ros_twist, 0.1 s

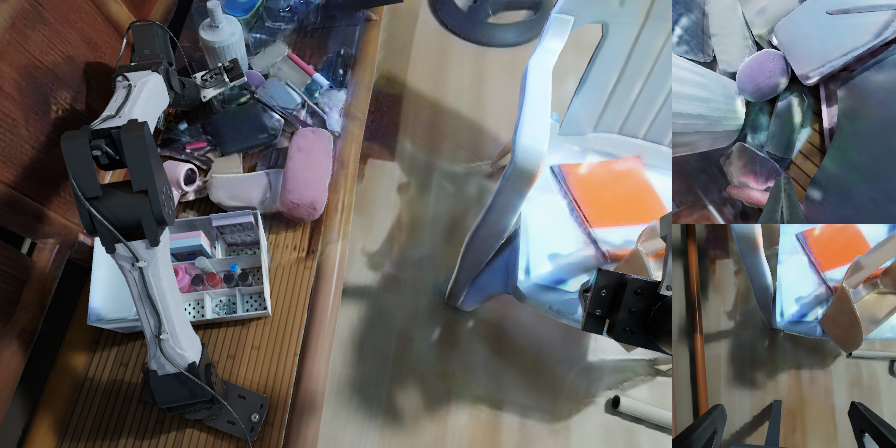R 268 -253 289, 47 4 -88, 8 -100 0, 89. L 526 451 45, 60 -12 -79, -64 -67 -38, 0. Camera 41 21 803, 37 13 -92, 33 -94 0

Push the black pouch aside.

right_twist: {linear: {x: -0.008, y: 0.101, z: -0.010}, angular: {x: -0.17, y: -0.41, z: 0.56}}
right_gripper: {position: 0.079}
left_twist: {linear: {x: -0.045, y: -0.040, z: -0.024}, angular: {x: -0.24, y: 0.30, z: 0.01}}
left_gripper: {position: 0.000}
